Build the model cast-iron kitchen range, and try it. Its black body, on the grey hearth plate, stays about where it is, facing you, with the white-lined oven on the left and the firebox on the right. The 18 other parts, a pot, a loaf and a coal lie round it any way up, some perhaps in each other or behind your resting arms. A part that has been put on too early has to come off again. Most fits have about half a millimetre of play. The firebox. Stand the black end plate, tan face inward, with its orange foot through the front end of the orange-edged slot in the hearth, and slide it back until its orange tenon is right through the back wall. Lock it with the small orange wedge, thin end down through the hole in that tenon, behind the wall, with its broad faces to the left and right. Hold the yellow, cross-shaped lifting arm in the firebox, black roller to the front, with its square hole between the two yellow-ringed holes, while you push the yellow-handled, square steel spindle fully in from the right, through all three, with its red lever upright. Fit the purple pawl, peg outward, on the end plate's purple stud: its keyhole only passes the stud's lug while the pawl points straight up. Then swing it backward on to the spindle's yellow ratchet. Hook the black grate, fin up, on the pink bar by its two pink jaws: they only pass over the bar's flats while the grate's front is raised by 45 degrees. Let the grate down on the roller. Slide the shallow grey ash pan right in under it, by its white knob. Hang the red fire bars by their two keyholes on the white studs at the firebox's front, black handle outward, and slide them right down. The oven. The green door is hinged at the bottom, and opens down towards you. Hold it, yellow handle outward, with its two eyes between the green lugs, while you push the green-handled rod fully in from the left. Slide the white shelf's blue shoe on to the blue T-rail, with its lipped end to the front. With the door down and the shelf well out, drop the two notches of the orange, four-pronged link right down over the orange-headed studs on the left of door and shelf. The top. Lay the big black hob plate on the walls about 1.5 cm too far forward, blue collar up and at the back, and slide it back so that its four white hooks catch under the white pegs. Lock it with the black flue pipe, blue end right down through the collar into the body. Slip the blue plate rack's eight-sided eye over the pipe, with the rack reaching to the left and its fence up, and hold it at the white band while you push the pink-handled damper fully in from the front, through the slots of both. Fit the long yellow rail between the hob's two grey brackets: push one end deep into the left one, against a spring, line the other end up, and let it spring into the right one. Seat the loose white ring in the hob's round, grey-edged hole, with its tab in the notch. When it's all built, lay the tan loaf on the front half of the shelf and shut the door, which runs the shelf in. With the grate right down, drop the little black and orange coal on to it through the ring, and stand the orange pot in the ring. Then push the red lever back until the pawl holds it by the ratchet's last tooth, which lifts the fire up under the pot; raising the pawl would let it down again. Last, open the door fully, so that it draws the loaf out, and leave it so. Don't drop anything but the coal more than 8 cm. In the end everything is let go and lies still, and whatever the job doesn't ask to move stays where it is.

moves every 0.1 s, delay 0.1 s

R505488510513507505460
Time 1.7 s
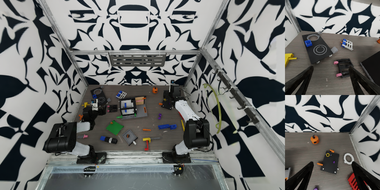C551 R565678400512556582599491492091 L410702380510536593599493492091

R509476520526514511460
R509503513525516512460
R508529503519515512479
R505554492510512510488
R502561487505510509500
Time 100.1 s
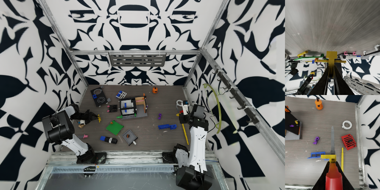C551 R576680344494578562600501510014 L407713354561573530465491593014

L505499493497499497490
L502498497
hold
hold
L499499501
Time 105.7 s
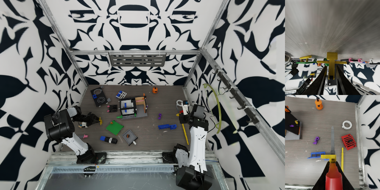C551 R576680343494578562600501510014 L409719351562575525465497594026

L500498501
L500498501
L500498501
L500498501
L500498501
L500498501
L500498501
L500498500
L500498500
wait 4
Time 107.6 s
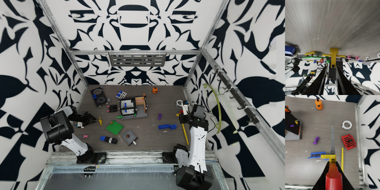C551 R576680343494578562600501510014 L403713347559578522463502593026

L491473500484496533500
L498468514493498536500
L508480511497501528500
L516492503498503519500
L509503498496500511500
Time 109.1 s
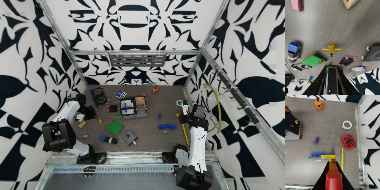C551 R576680343494578562600501510014 L407702350522597513466495594026

hold
hold
hold
hold
hold
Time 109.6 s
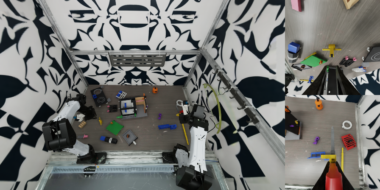C551 R576680343494578562600501510014 L407703350522597512466496594026

hold
L501509505503497499510
L501518510504494499510
L502518508503495499506
L502519505502496499500
L503518504502497499500
L504519500
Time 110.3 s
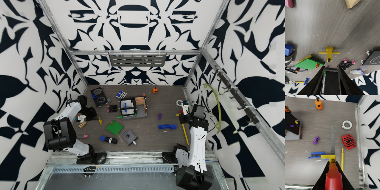C551 R576680343494578562600501510014 L406708351521597515461494592036

L504514500
L505511501500500499500
L506510502
L506511500
L506512498
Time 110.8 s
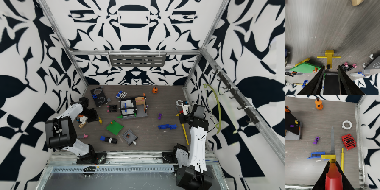C551 R576680343494578562600501510014 L407713352521597515460494591036

L505511498
L506511498499501499500
L505509498
L504506499
L504504498
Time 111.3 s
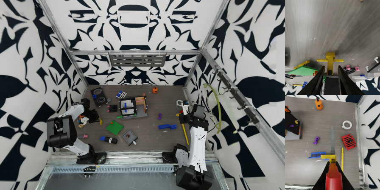C551 R576680343494578562600501510014 L408717351521597514460495592036

L504503498
L504502497
L503502497
L503502497
L502501498
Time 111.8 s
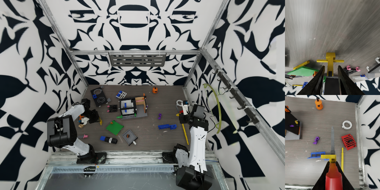C551 R576680343494578562600501510014 L408717351521597514461495592036

L502500499
hold
hold
L501499501500500500464
L500499501500500500464
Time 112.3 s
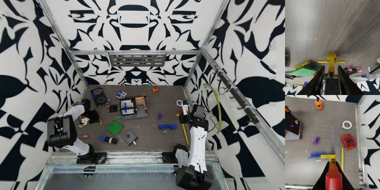C551 R576680343494578562600501510014 L409718351522597513461496592026

L500499500500500500484
L500499501500500500487
L500499500500500500487
L499499500500500500487
L500499500
L500499500
L499499500
L500499500
R500498496493493494490 L499489488495500501490
R499496491486485488490 L498478476489501502490
R493505497481472486490 L494465475489506511490
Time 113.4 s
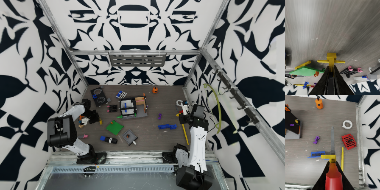C551 R576680343493580560599499513014 L409717349522597511461499592013

R488515503478463486490 L490455478492512519490
R483525508477456490490 L499450485497523526490
R481524510478452494490 L506450488500531530490
R481513519485450500490 L514454490502537532490
R478504527490449505490 L514458492503538532490
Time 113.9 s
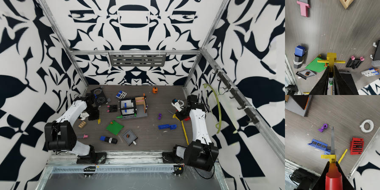C551 R570687349481594529582499557014 L414700347503600506484495599013

R474501538494450511490 L515461495505538532490
R471501543496451516490 L515462499508538532490
R469504546499454519490 L519464502511539532490
R468507546501457522490 L522464506513539531490
R467513544502462523490 L528465510516538530490
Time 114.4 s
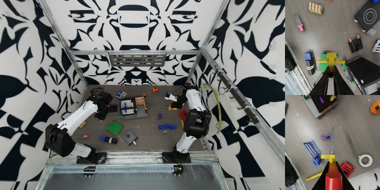C551 R564690373460591509537507593014 L428688345476595520539491592013

R467518543502466523490 L533465513518538530490
R467523535502472522490 L542469515520537529490
R468525528501476521490 L549472517522537529490
R470523517500481519490 L560477517525535528490
R472521513499485517490 L570478517528535525490
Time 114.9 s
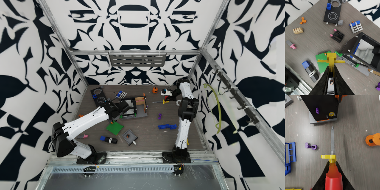C551 R554702396442581499499501600014 L449680346469580552582495557013

R474520506498489515490 L581484514530533522490
R476519504497491513490 L587489511532530520490
R478517502496495511490 L588501509532526517490
R480516503496498508490 L586509507531522515490
R477509491493498507490 L573520510528516513490
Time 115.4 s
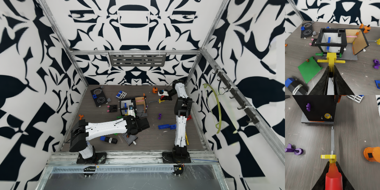C551 R547711404434575495486494599014 L482683345482555582598510515013

R473503483492497506490 L563528512526511512490
R478502481491498506490 L546530519523506510490
R485499482491500505490 L533531523520503509490
R493491489494502505490 L519525526517500507490
R496488491495502505490 L510524525514498507490
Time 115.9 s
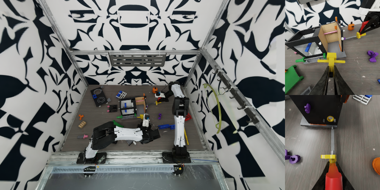C551 R540716401433574490481496598014 L503702347488535593597526503014

R497487491495502504490 L499520525511496506490
R497486491495502504490 L494517524510496506490
R498487490495502504490 L493510520509496504490
R498489491495502503490 L493506517508496504490
R499492493496501502490 L494503515507496503490
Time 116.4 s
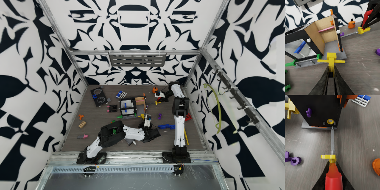C551 R539714401431572489482497598014 L504712354485529594595532505014

R501497495497501501490 L492503514506496503490
R502502498 L492501513506497503490
R502503500 L492500512506497503490
R502503501 L493501512506497503490
R501503501 L494500512506497503490
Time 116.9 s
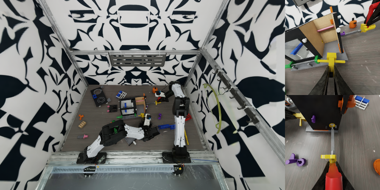C551 R539712399430570488483500599014 L503714357484528595594533506014

R500503500 L495499513506498502490
R500502500 L495498515505498502490
R500502500 L490499516505497502490
R500502501 L486500517504496503490
L486502513504496503490
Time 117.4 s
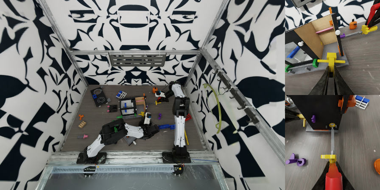C551 R539712399430570488483500599015 L503714361484526595594534507014

L490501509503496502490
L494500505504497501490
L495500504503498501490
L495499504503498501490
L495499504503497501490
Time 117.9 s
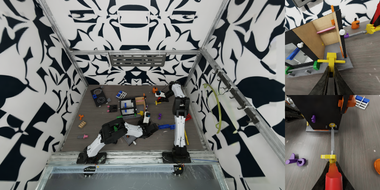C551 R539712399430570488483500599015 L501715363483526595593535508014

L494500503503497501490
L495499502503498502490
L497498502502498501490
L498497501
L499498500
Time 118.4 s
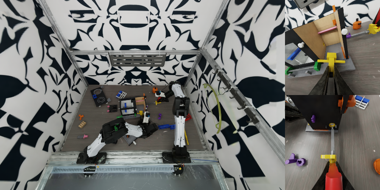C551 R539712399430570488483500599015 L500715364481523595593536510014

hold
hold
hold
hold
L502499500
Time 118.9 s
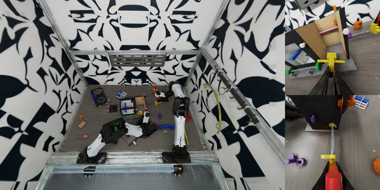C551 R539712399430570488483500599015 L500715364480523595592537511014

L502499501
L502499500
hold
hold
hold
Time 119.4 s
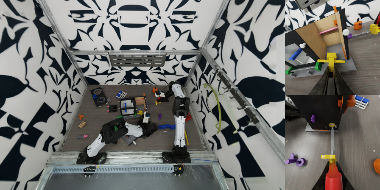C551 R539712399430570488483500599015 L500715364480523595593536511014

R503500500
R506500499498501500490
R509500499497501500490
R510500498496501500490
R508502496496501500490
R505505494495500500490
R502506493495500500490
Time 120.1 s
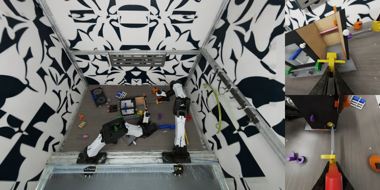C551 R541710401430571490485499599015 L500715364480523595593536511014

R501506493496499500490
R501506494496499500490
R501506494496499500490
R502506495497499500490
R502504497
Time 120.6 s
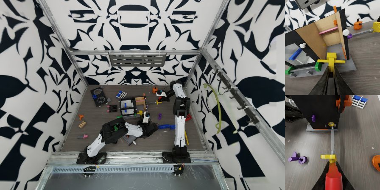C551 R541711399430570488485502599015 L500715364480523595593536511014

hold
hold
hold
hold
hold
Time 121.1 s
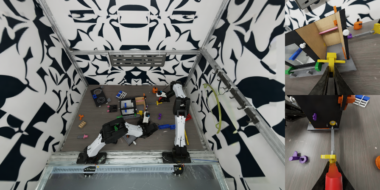C551 R542712399430570487484503599015 L500715364480523595593536511014

hold
L502500503
L503499506500500498490
L504498508
L503500508
L501501510
L500503511499500500490
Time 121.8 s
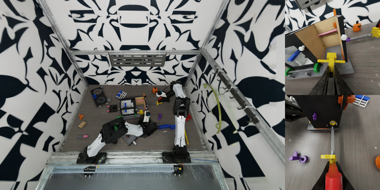C551 R542712399430570487484503599015 L501713365480523595593534511014

L499503513
L499502512
L499502512500501496490
L500501512501501492490
L500502512501501489490
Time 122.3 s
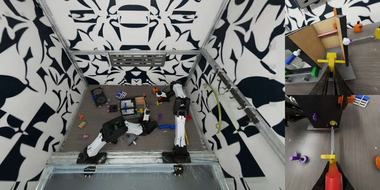C551 R542712399430570487484503599015 L501713369480523595594532512014

L500503509500501490490
L500503509501502489490
L501502509501502486490
L501502510502502483490
L501500508501502486490
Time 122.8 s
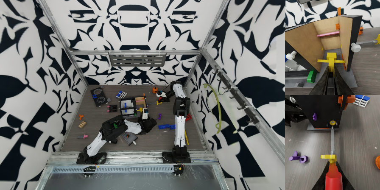C551 R542712399430570487484503599015 L500714372482524595597522513014

L501499508502502486490
L501498508502502485490
L501497510503502483490
L502496509502502485490
L501495509502502488490
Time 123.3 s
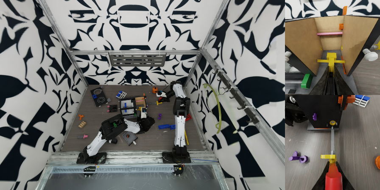C551 R542712399430570487484503599015 L499715375485524596599510513014

L501495509501502491490
L501496510501502492490
L501496509501502493490
L500497509501502494490
L500498509501502496490
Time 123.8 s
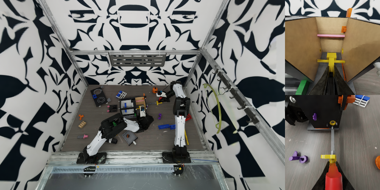C551 R542712399430570487484503599015 L499715378486524596599503513014

L499498510500502497490
L499499509
L499500510
L498500511
L498499512500501500490
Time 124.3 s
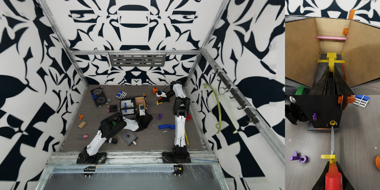C551 R542712399430570487484503599015 L498714380487524596599500513014

L498500511
L500500509
L501500506
L501500504
L501500504
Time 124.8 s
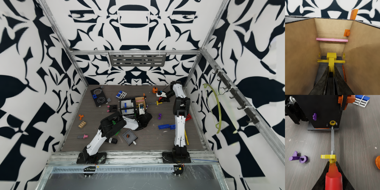C551 R542712399430570487484503599015 L497714382487525596599501513014

L501500504
L501500504
L500500503
L500499502
hold
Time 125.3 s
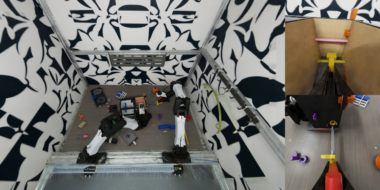C551 R542712399430570487484503599015 L498714383488524596599500513014

hold
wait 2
R496500501
R492500502
R492500502
R492499501
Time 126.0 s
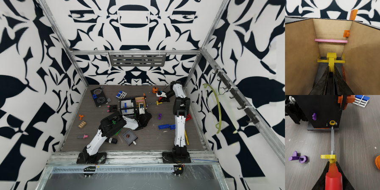C551 R542712399430570487484503599015 L498714383488524596599500512014

R489499500
R487499498
R485499496
R486497495
R486493496
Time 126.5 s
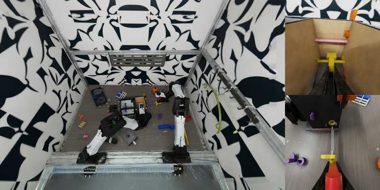C551 R540714399430570486485504599015 L498714383488524596599500512014

R489490498
R492490499
R493492499
R494493498
R494493498
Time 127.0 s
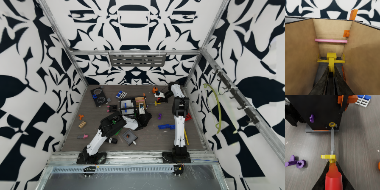C551 R538714399430571487485503599015 L498714383488524596599500512014

R494493498
R494493498
R495495498
R495497498
R498499500
